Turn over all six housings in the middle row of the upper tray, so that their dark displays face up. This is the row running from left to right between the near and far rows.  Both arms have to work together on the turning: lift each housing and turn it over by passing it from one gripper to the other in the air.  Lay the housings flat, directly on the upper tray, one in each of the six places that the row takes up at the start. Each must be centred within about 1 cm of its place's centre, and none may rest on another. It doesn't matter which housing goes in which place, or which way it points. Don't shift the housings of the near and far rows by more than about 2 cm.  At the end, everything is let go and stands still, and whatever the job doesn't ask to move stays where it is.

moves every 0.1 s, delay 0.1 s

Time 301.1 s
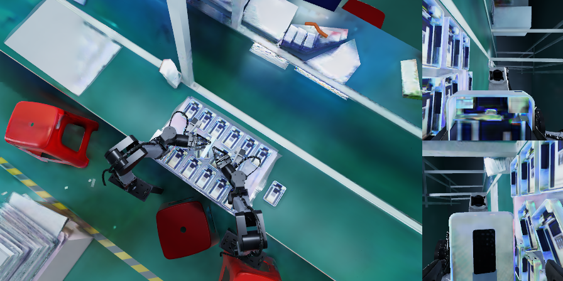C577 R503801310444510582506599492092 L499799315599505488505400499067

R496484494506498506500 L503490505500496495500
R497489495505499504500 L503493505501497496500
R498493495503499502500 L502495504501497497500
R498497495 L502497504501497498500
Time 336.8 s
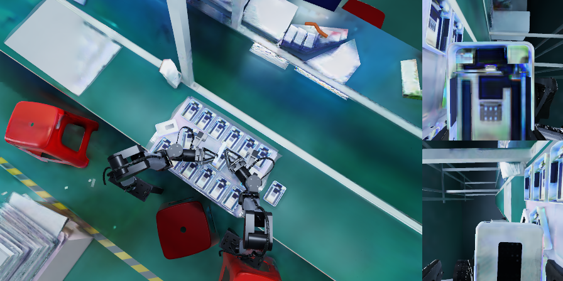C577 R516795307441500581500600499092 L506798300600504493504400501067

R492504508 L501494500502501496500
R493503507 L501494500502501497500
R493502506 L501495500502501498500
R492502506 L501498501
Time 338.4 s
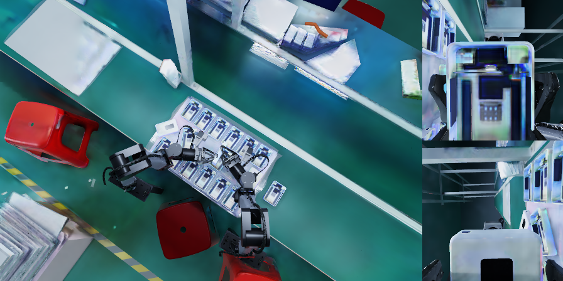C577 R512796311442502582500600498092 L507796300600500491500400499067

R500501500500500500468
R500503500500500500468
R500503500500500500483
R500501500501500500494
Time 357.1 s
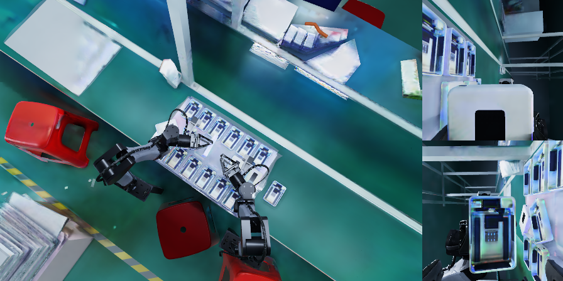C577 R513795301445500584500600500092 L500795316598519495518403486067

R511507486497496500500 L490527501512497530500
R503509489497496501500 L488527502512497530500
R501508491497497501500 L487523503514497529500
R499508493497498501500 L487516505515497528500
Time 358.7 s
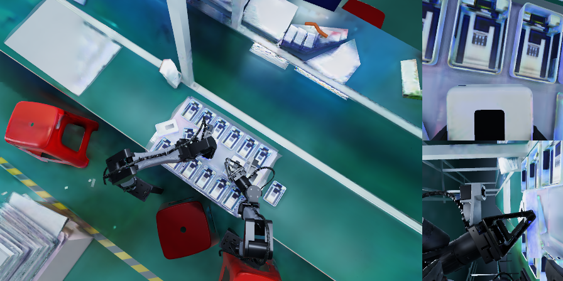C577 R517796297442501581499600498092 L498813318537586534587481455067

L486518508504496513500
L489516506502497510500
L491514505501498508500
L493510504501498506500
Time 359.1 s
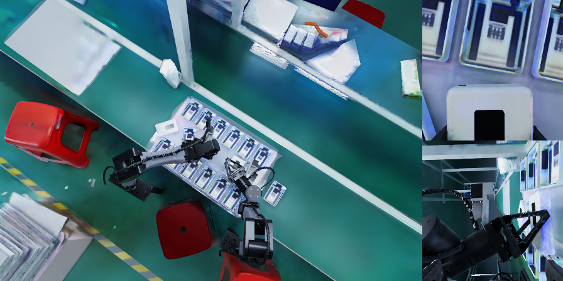C577 R517796297442501581499600498092 L495819319526589537589492456067

L495509504501498505500
L495509504501498505500
L495506503501498505500
L494504504501498504500
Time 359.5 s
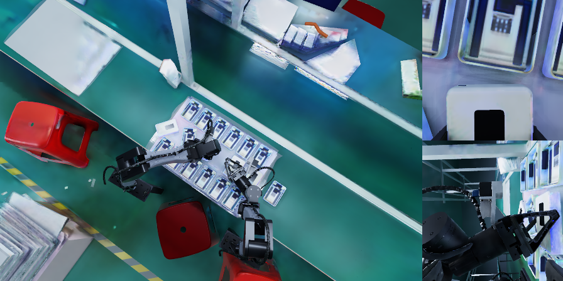C577 R517796297442501581499600498092 L495823319523590537590496456067

L492504504501498504500
L490506504501498504500
L490506504501498505500
L490506504501498505500
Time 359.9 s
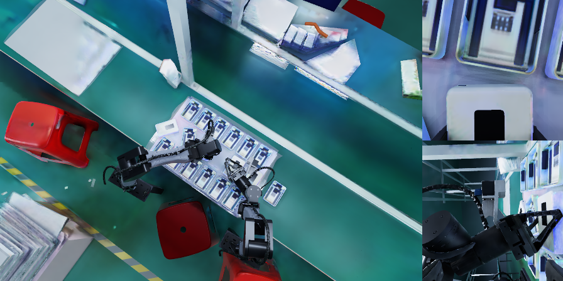C577 R517796297442501581499600498092 L495824319522591536590496456067

L490504504501498504500
L491502504501498503500
L491501504501498503500
L491501504501498503500
L492501503501498503500
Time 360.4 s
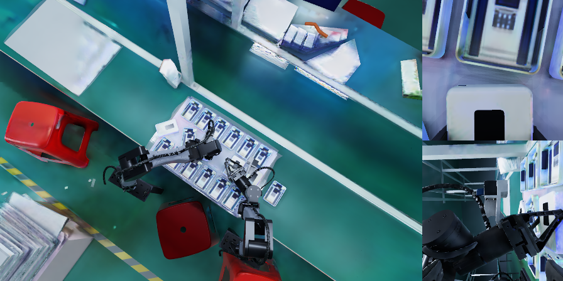C577 R517796297442501581499600498092 L495825319520591537590498456067

L493501502500498503500
L495501501
L497501501
hold
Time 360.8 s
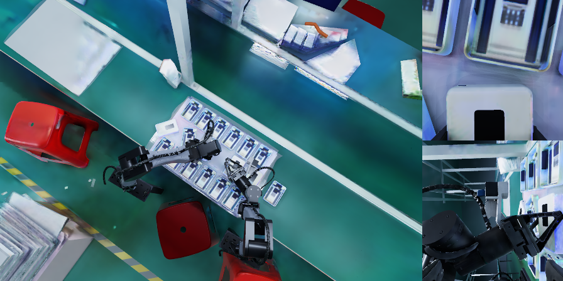C577 R517796297442501581499600498092 L493825319517591537590501456067

hold
hold
hold
L500500503
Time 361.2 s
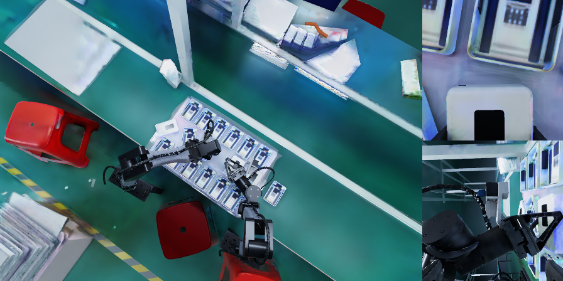C577 R517796297442501581499600498092 L492825319517591537590501457067

L500499506
L499499507
L501499504
L502499501
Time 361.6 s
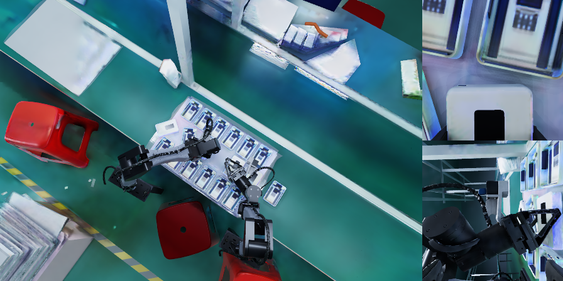C577 R517796297442501581499600498092 L491825321516591537591501459067

L503499499
L503499499
L503499499
L503499499
L503499499
L503499499
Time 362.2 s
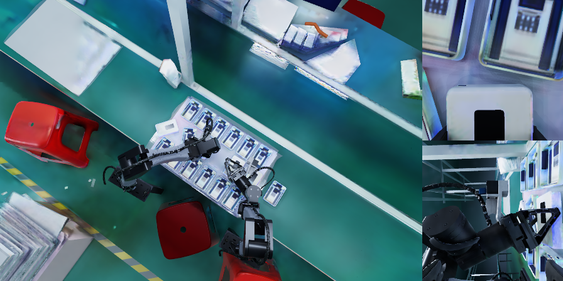C577 R517796297442501581499600498092 L491825321516591537591501459067

L503499499
L503499499
L502499499
L502499499
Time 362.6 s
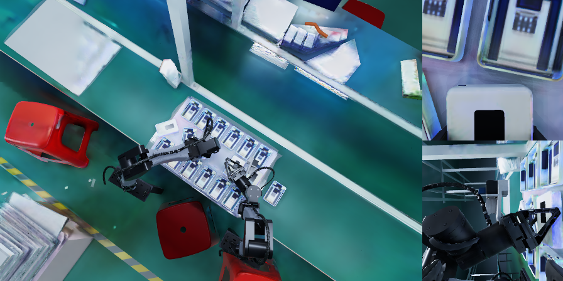C577 R517796297442501581499600498092 L492825321516591538591501458067

L502499499
hold
hold
L501499500500500499514
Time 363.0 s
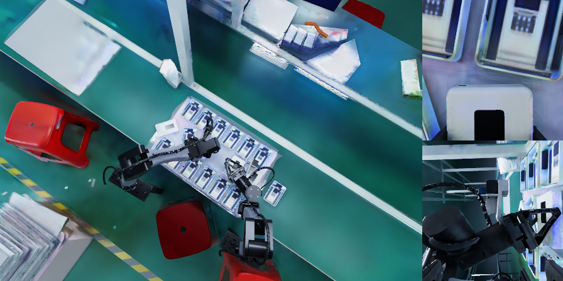C577 R517796297442501581499600498092 L492825321517591537591501458067

L501499500500500499507
L501490500501500497500
L499482499502500496500
L499474500503500493500
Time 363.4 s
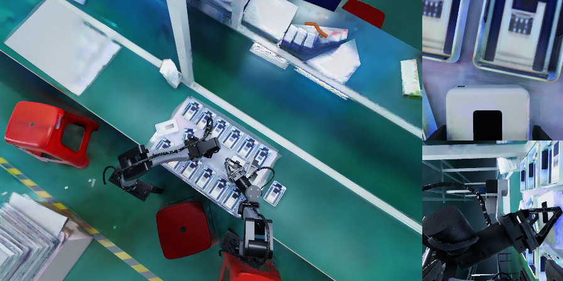C577 R517796297442501581499600498092 L492825321518591537591500458074

L498467501503500492500
L484477509503495494500
L471492515501490498500
L460504521499486501500
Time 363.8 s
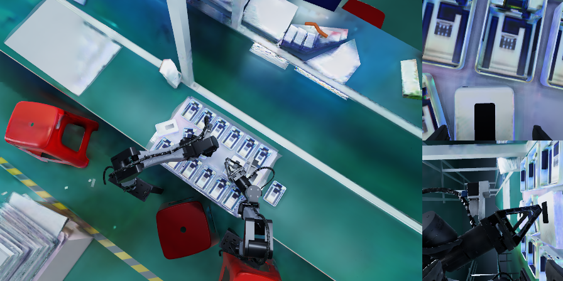C577 R517796297442501581499600498092 L492817323525588540591494458074

L460506522499485502500
L466503518500486501500
L471500514501488500500
L475500511501490500500
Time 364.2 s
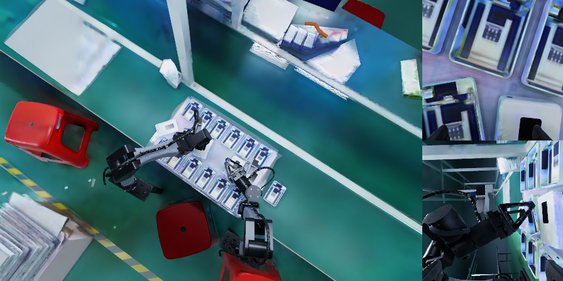C577 R517796297442501581499600498092 L483819329518589541595494471074

L477499510501491500500
L480499509501492500500
L483499507502493500500
L484499506502493500500
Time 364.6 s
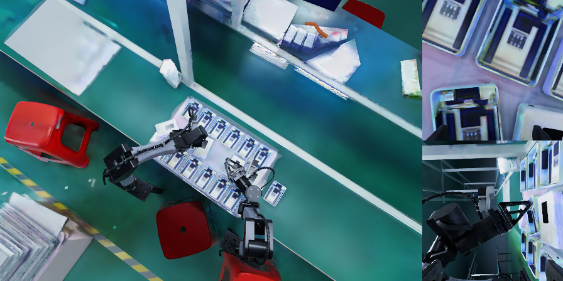C577 R517796297442501581499600498092 L478819332515590542597494477074

L484499506502494500500
L484498507502493500500
L484498507502494500500
L487498505502495500500
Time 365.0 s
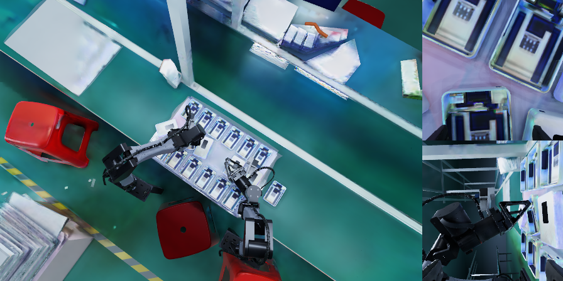C577 R517796297442501581499600498092 L476820334514590542598494481074

L489498503502496501500
L491498502502497501500
L491498502502497501500
L491498502502497501500
L491498501502497501500
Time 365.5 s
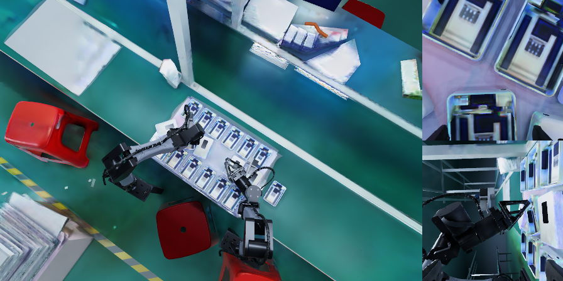C577 R517796297442501581499600498092 L475820334513589543598494482074

L492498501
L494498501
L497499501
L498501500
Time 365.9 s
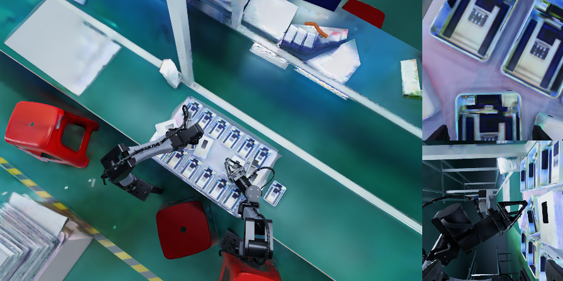C577 R517796297442501581499600498092 L473819335512589545599495484074

L498502499
L499501499
hold
hold
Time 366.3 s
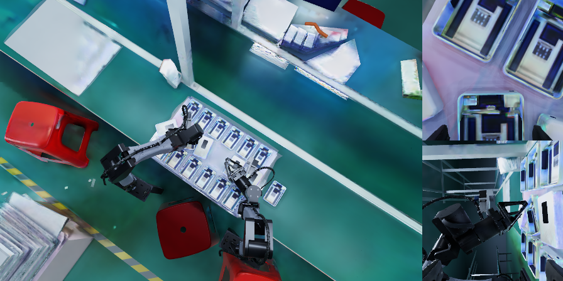C577 R517796297442501581499600498092 L473819335511589545599495485074

hold
L500506498498500501508
L500510498498500502508
L500513497497500503505
L500516497497501503500
L500519496497501504500
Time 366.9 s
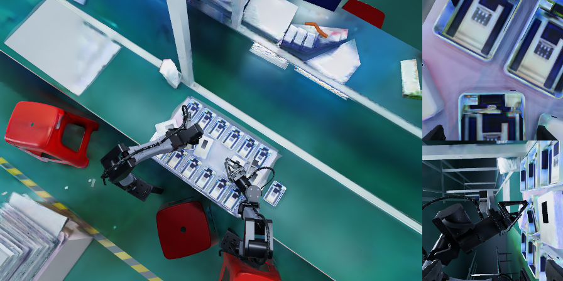C577 R517796297442501581499600498092 L473820335511589545599496485081

L501519496497501504500
L501519496496501504500
L502519496497501504500
L502515496497501503500
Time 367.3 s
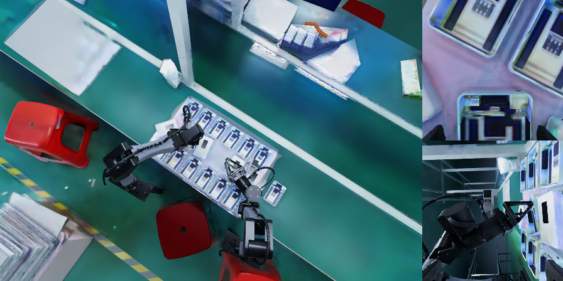C577 R517796297442501581499600498092 L472823334508590543599499485081

L503512497
L503509498
L503508497
L503508497
L503508497
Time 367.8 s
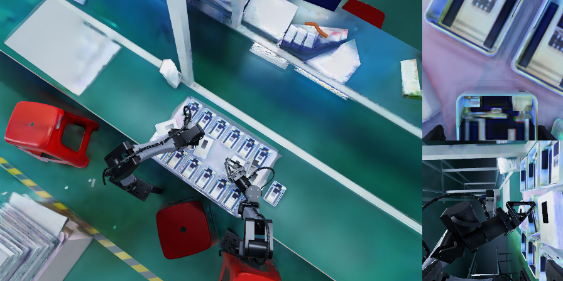C577 R517796297442501581499600498092 L472824334507590542599500485081

L503507498
L503504499
L504501499
L504499499
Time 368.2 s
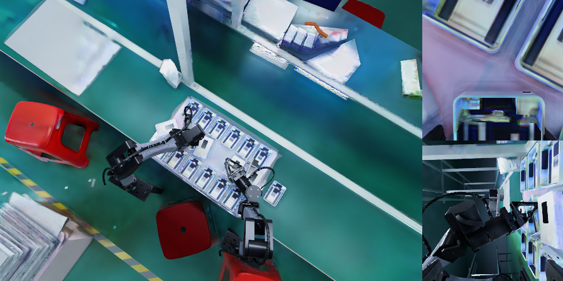C577 R517796297442501581499600498092 L471826334505591541599502485081

L504499500
L503499500
L503499500
L502499500
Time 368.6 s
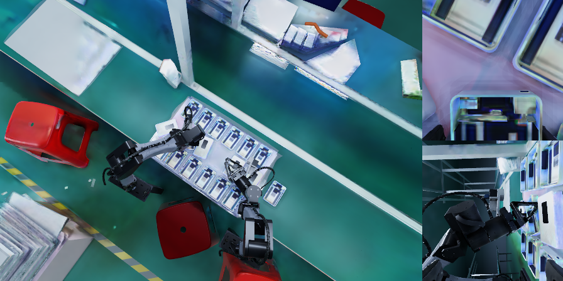C577 R517796297442501581499600498092 L472826334505591541599501485081

L501499500
hold
hold
hold
L500499500500500500479
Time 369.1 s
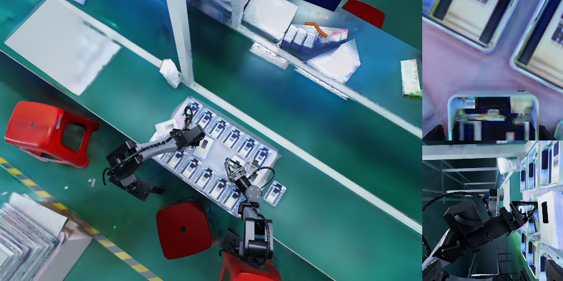C577 R517796297442501581499600498092 L472826334506591541599500485081

L500499500500500500479
L500490503502499498489
L498482505503499495494
L499472505505499492494
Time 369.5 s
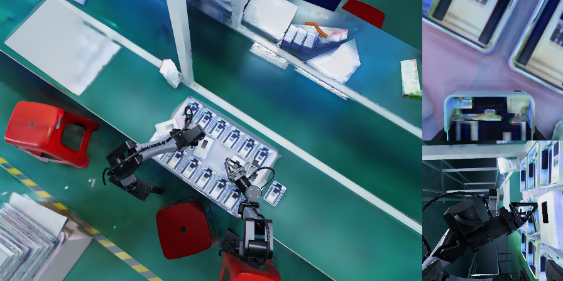C577 R517796297442501581499600498092 L472826334506591541599500485067

L499462505506499490494
L501466502503500486505
L501476499499502484500
L504484494494504480500
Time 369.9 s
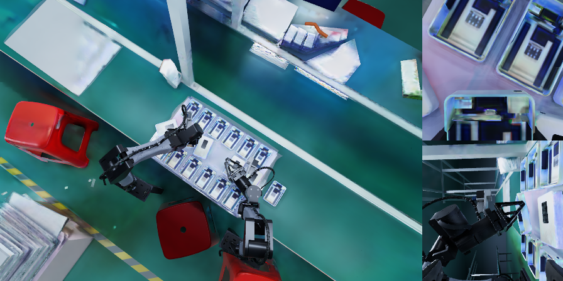C577 R517796297442501581499600498092 L474817335516588544598489485067

L510486490492506477500
L519482487492508474500
L524479486492509472500
L526477485492509471500
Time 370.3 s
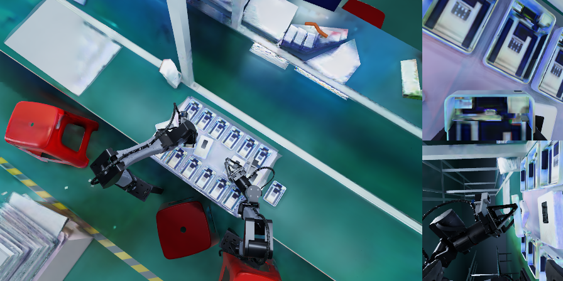C577 R517796297442501581499600498092 L476814332535587536594469483067

L526477485492508470500
L527475485492508469500
L527474486492508469500
L528471486492508468500
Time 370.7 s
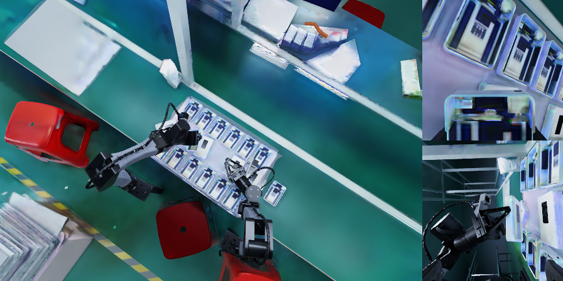C577 R517796297442501581499600498092 L482810327557578524582446482067

L528469486492508467500
R497500502 L528467486492508467500
R493500504 L528465486493508466500
R488500508 L528464486493508466500
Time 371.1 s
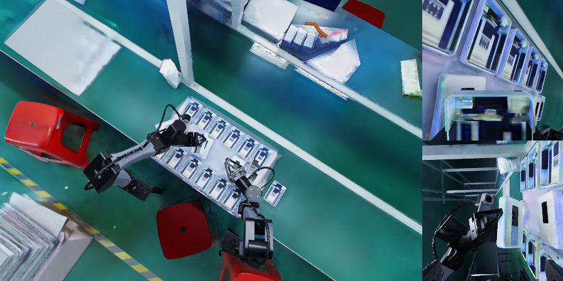C577 R517796297442501581499600498092 L489807322577563513564425486067

R483500512 L527466486493508466500
R481498515 L525470488493508466500
R482498517 L522476488493509466500
R484498517500503500500 L517477490494509466500
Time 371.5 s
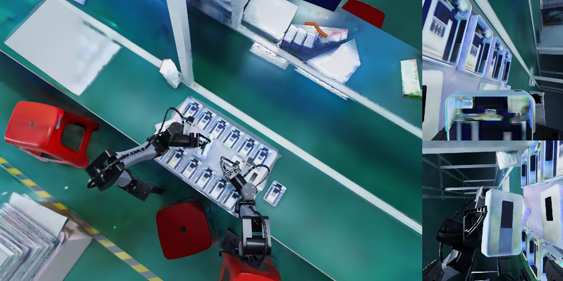C577 R511797299440501580499600498092 L496803318591541503541409492067

R485500517500503500500 L513473492495509465500
R489500514500503500500 L507468496498508466500
R493502512499503499500 L503466498500507468500
R490501512499503499500 L499465497503505475500
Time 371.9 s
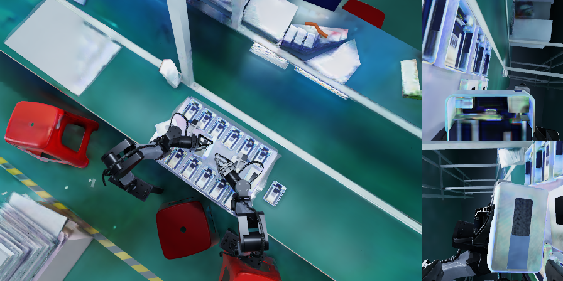C577 R505797303440501580499600498092 L500805317598518495518402503067

R486500514 L497468496505504482500
R488501512 L496472496505503488500
R490502512 L495480497505502492500
R492503511 L495486498504501494500
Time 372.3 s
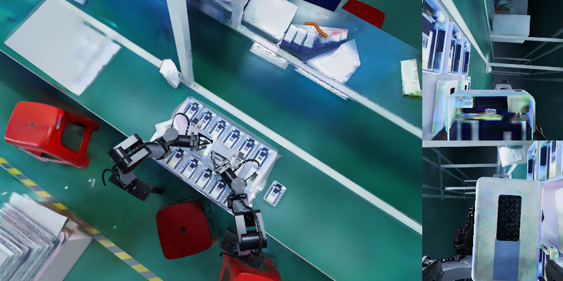C577 R501796305441501581499600499092 L501800317600505492505400503067

R491502511 L495488498504501495500
R491502510 L496490499503500496500
R493502509 L497492499503500497500
R493501509 L498494499
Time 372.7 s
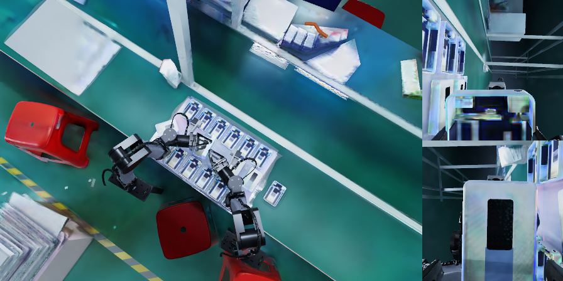C577 R498797307441501581500600498092 L500798316600501491501400501067

R492501509 L499495500
R493501509 L500497500
R495502507
R498502506
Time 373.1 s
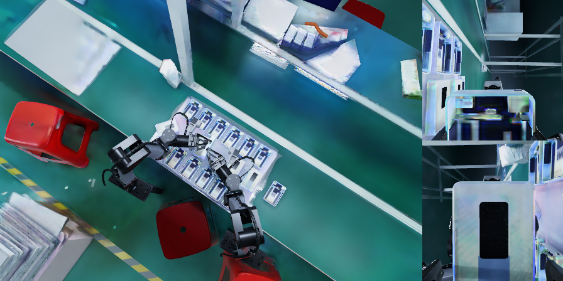C577 R496797308441501581500600499092 L500797316600500491500400500067

R499502504
R499501504
R499501504
R498501504
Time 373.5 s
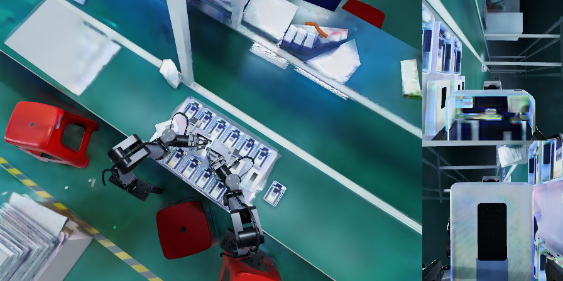C577 R496797309442501581500600498092 L500797316600500491500400500067

R499501503
R499501502
hold
hold
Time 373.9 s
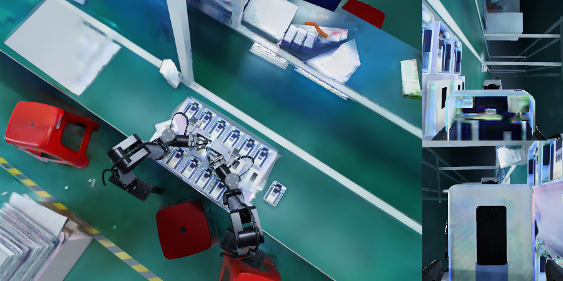C577 R496797310442502582500600498092 L500797316600500491500400499067

hold
hold
hold
R500499500500500501469
R500498500500500501469
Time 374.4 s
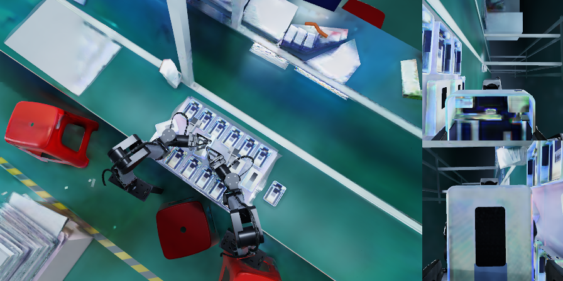C577 R496797310442502582500600497085 L500797316600500491500400499067

R500498500500500501483
R500499500500500500494
R500499500500500500494
R500499500500500500494
R500499500500500500504 L500500500499500500526
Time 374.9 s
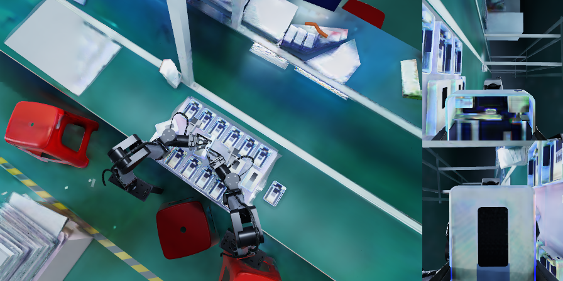C577 R496797310442502582500600498067 L500797316600500491500400499067

L500500500499500500526
R504498497 L491500505499500500517
R509497494 L482500510
R511497493498500496500 L474500510
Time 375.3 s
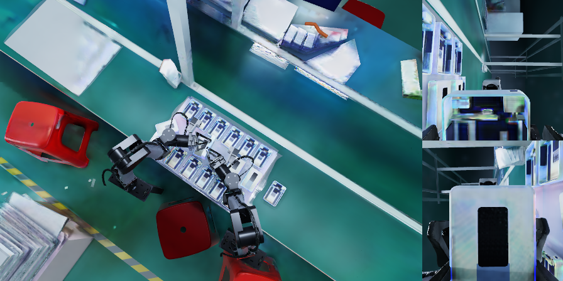C577 R496798310443503582501600497067 L499797317600500492500400499092

R511497492495500491500 L472501505
R510494492492501485500 L472501495500503500500
R508496492490501480500 L472501490500504499500
R508504493486502477500 L472501487501504499500
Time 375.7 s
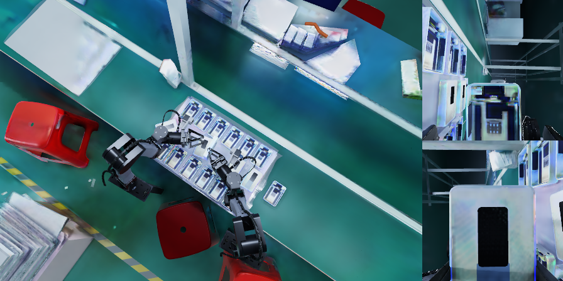C577 R498796308444512582508599491067 L490797320600501495501400501092

R509511494484503475500 L472500487501504499500
R511520493482503474500 L478499489501503499500
R511526491481503473500 L484498491502503498500
R512527490481503473500 L492499493501503499500
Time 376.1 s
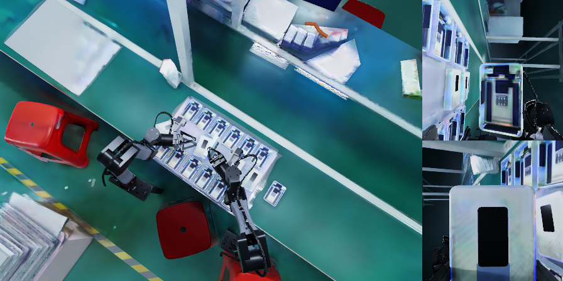C577 R500796308451533580529593479067 L482798318600501494501400501092

R513525489481504473500 L495500495
R514520489483504473500 L497500496
R515518489483504473500 L497500497
R516519489483504473500 L497501497
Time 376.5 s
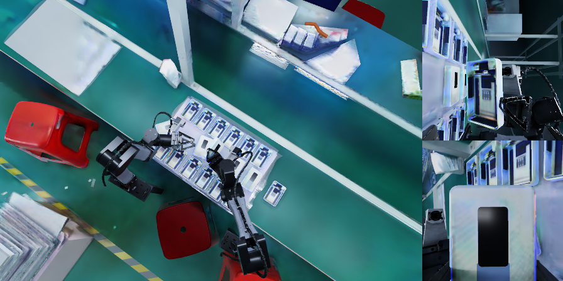C577 R502801307464557573550579463067 L481797317600500492500400500092

R517522489482504472500 L497502498
R518527488481504472500 L498502498
R519528487481504472500
R520526487481504472500
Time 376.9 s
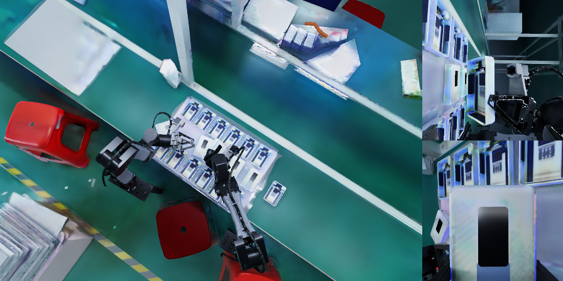C577 R503804306481574564565558452067 L480797317600500492500400500092

R519523487481505472500
R518521488482505472500
R517520487482505472500
R517519487484504475500
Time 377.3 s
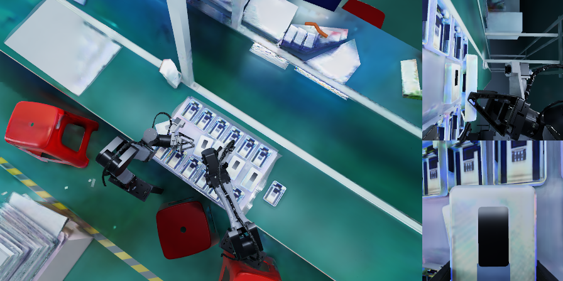C577 R505810305502585552575533443067 L480797316600500491500400500092

R517516488486504479500
R517520488488504484500
R515522490490503488500
R512520491492503491500
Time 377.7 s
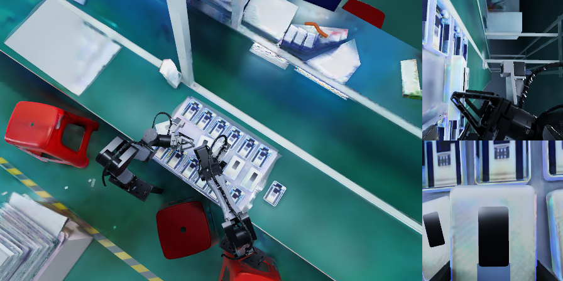C577 R506815304518589542579513439067 L480797316600500491500400500092

R510518493493502493500
R508514495495502495500
R507513496496502495500
R507512496496502495500
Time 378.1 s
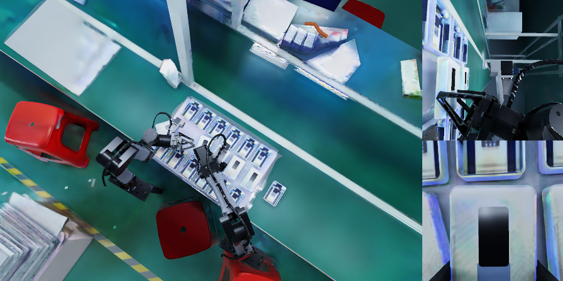C577 R507820303521591536579506439067 L480797316600500491500400500092

R507511496496502496500
R507509496497502496500
R507509495497502496500
R508510494496502496500
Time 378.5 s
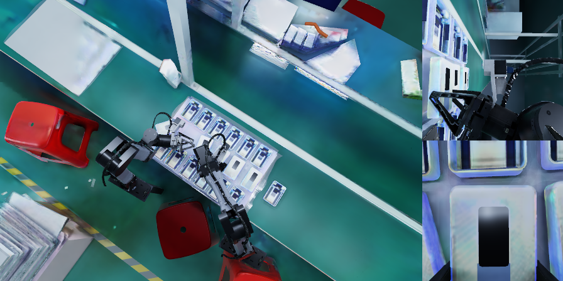C577 R507823302523591534579503438067 L480797316600500491500400500092

R508509495496502496500
R507507495497502496500
R507504495498502496500
R507503496498502497500
